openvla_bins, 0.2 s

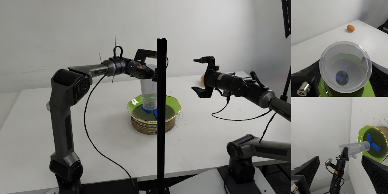R 196 -86 1032, -51 -24 82, -2 96 27, 100. L 20 -99 1182, 44 8 89, 87 21 -45, 85. Camera 747, -2 -87 -50

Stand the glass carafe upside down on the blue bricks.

128 128 128 128 128 128 254 128 128 128 128 128 129 174
